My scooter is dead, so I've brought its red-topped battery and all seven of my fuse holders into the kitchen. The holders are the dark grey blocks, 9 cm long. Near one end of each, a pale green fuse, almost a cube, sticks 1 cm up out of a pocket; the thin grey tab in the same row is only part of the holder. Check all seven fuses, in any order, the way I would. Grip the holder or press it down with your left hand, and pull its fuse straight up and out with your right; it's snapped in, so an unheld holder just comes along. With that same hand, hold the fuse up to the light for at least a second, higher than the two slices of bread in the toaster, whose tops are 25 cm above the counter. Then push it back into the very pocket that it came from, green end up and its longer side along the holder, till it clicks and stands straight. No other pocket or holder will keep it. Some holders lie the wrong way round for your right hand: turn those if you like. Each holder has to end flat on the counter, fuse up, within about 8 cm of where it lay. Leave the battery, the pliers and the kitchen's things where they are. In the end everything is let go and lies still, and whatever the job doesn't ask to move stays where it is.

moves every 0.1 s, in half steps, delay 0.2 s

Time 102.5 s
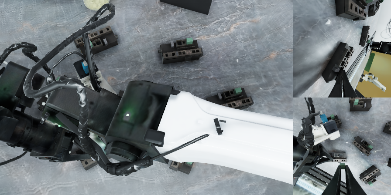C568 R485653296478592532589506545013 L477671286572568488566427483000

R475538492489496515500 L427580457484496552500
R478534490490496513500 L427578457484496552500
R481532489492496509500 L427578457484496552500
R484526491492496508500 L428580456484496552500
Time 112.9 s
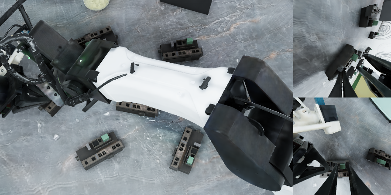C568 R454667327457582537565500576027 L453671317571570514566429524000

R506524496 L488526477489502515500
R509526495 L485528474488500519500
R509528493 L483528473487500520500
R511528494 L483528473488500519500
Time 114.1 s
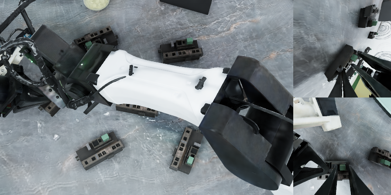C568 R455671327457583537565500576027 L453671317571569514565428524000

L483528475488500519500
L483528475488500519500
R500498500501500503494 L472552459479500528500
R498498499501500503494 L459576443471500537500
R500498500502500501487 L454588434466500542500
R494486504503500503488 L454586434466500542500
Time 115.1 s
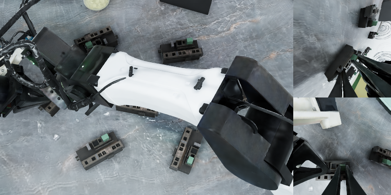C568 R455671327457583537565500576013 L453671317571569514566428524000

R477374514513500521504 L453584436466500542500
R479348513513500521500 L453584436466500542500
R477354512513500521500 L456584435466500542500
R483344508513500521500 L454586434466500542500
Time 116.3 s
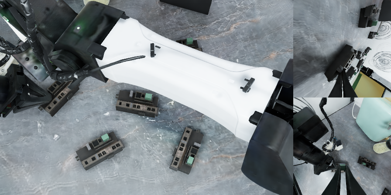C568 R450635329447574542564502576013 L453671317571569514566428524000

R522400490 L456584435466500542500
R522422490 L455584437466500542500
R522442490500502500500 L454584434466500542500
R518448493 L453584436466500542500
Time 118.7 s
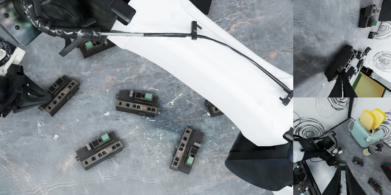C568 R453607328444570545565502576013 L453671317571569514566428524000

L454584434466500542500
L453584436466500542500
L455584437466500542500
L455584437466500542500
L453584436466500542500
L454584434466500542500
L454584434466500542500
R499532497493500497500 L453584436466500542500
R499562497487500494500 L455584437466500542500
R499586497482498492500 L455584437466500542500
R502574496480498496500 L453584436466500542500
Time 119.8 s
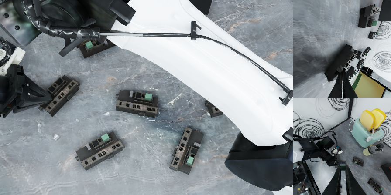C568 R453613328447573544565502576013 L453671317571569514566428524000

R499546497483500504500 L454584434466500542500
R495542496485500504500 L454584434466500542500
R495558491482500501500 L453584436466500542500
R493566491478500499500 L455584437466500542500
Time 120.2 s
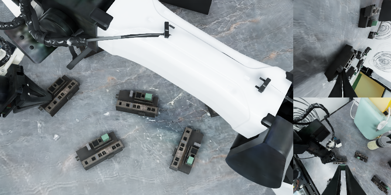C568 R455629328453581536565504576013 L453671317571569514566428524000

R494574493479500498500 L455584437466500542500
R493588495476500494500 L454584434466500542500
R496604494475500492500 L454584434466500542500
R497604492475500492500 L455584437466500542500
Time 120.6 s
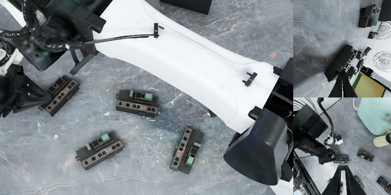C568 R455637327455584530565508576013 L453671317571569514566428524000

R498598490475500492500 L455584437466500542500
R498584490476498494500 L455584437466500542500
R498572490480498496500 L453584436466500542500
R498556490482500497500 L454584434466500542500
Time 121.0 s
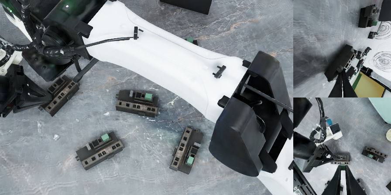C568 R455653327461590521565511575013 L453671317571569514566428524000

R498540490486500498500 L454584434466500542500
R497534492489500500500 L453584436466500542500
R497526492492500503500 L455584437466500542500
R496520494494500504500 L455584437466500542500
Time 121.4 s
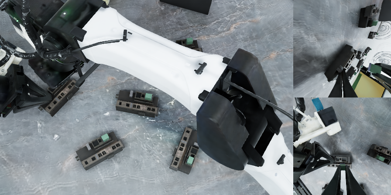C568 R455663326464592514566514574013 L453671317571569514566428524000

R499524493495500502500 L454584434466500542500
R501522494 L454584434466500542500
R501524494 L453584436466500542500
R501526492495502502500 L455584437466500542500
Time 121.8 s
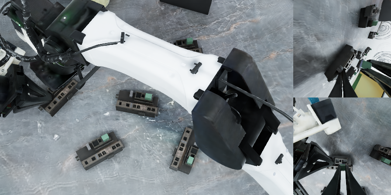C568 R455665326464592514565515574013 L453671317571569514566428524000

R501518494 L455584437466500542500
R501512494 L454584434466500542500
R499502493 L454584434466500542500
R501502494 L454584434466500542500
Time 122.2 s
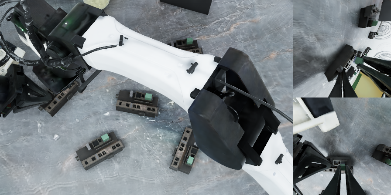C568 R455668326464592513565515574013 L453671317571569514566428524000

R503502493495500502500 L455584437466500542500
R503502493493500501500 L455584437466500542500
R503500493 L455584437466500542500
R502498494 L453584436466500542500
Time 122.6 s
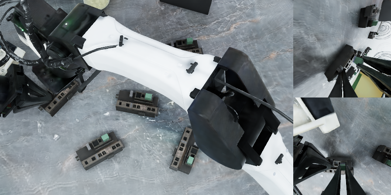C568 R455669326463592513565515574013 L453671317571569514566428524000

R502498496 L453584436466500542500
R502498496 L454584434466500542500
R501496498 L454584434466500542500
R503496499 L453584436466500542500
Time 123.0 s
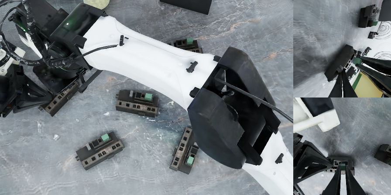C568 R455669325463592511565517574013 L453671317571569514566428524000

R503496499 L455584437466500542500
R502496501 L455584437466500542500
R500496500 L454584434466500542500
R500496500 L453584436466500542500
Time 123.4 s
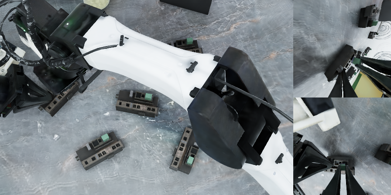C568 R455669325463592511565518574013 L453671317571569514566428524000

R499496502 L453584436466500542500
R499496502 L455584437466500542500
R499494502 L454584434466500542500
R499496502 L454584434466500542500
R499496502 L453584436466500542500
R499496502 L455584437466500542500
R499496502 L455584437466500542500
R499496502 L453584436466500542500
R497496501 L454584434466500542500
R497502501 L454584434466500542500
R497508503504502502500 L453584436466500542500
R498510504 L455584437466500542500
R498512506 L455584437466500542500
R498508504 L454584434466500542500
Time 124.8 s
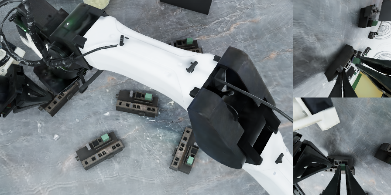C568 R455670325463592511565518574013 L453671317571569514566428524000

R498508504 L453584436466500542500
R506508511506504496500 L453584436466500542500
R513508521509506495500 L455584437466500542500
R514508528511508494500 L454584434466500542500
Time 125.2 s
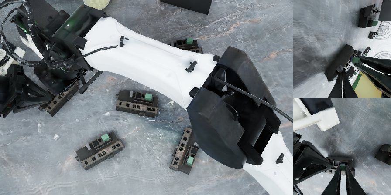C568 R455670325462592511565518574013 L453671317571569514566428524000

R517508531511508494500 L454584434466500542500
R511506531510508498500 L453584436466500542500
R506504535513508499500 L455584437466500542500
R507508540524510500500 L455584437466500542500
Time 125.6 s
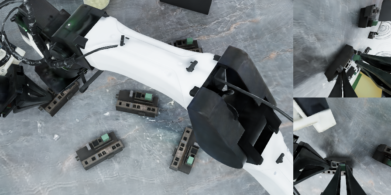C568 R455670327463592513566516573013 L453671317571569514566428524000

R508514543534510502500 L454584434466500542500
R513516536540508502500 L454584434466500542500
R512520532543508501500 L455584437466500542500
R517530521538504497500 L455584437466500542500
R519536511531502494500 L455584437466500542500
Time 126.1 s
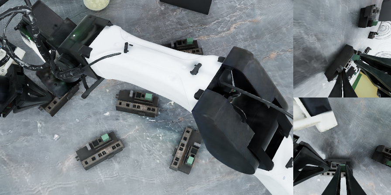C568 R455670327460589521566512574013 L453671317571569514566428524000

R520542504524502491500 L454584434466500542500
R521544502516502487500 L454584434466500542500
R523548497508502486500 L454584434466500542500
R525546493503500484500 L455584437466500542500
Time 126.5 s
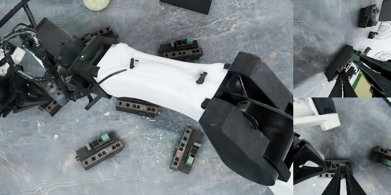C568 R455671327457584532565504576013 L453671317571569514566428524000

R524546489498500484500 L455584437466500542500
R527550483496500483500 L455584437466500542500
R528554480495500482500 L453584436466500542500
R529556478493498482500 L453584436466500542500
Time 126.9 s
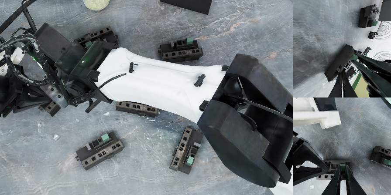C568 R455671327457584534565503576013 L453671317571569514566428524000

R532558477491498481500 L454584434466500542500
R531558479491498481500 L454584434466500542500
R531556479491498481500 L453584436466500542500
R531556479491498481500 L455584437466500542500
R531558479491498481500 L455584437466500542500
R531558479491498481500 L453584436466500542500
R528556480493500482500 L454584434466500542500
R528554480493500482500 L454584434466500542500
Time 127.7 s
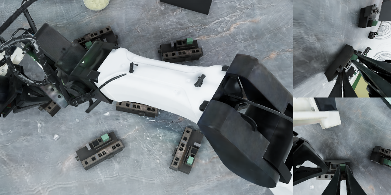C568 R455671327457584534564503576013 L453671317571569514566428524000

R528554480493500482500 L454584434466500542500
R528554480492500483500 L455584437466500542500
R522540485493500486515 L461568448473500536500
R514528488495500491515 L468552458478500530500
R507514494498500495511 L476538466483500523500
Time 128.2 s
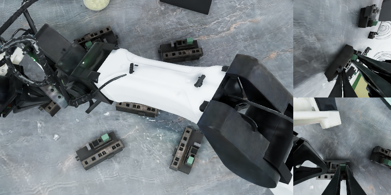C568 R455671326457583534564502576015 L453671317571569514566428524000

R503502503500500500500 L484524476488500517500
R503498503 L489496484493500512500
R504494502 L493468491497500507500
R504490500 L498446499499500502500
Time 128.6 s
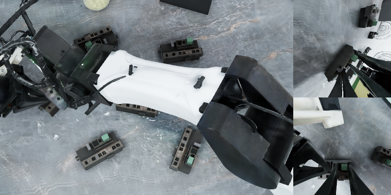C568 R454671326456583534564502577027 L453671317571570514566429524000

R504450500 L503406508
R502410501 L504370517508502497500
R523398518500512500500 L499378537502500501500
R535390541506522507500 L497402551489500504500
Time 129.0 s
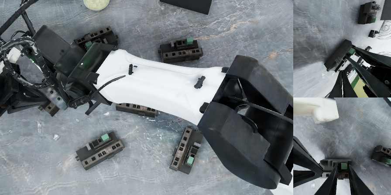C568 R456671325459585532564502577027 L452665315568572511568432527000

R540406548508524508500 L498442545482498505500
R545426561511532509500 L505468550473498508500
R544446565513536510500 L510478557470496509500
R529454554512532512500 L509480554477496508500
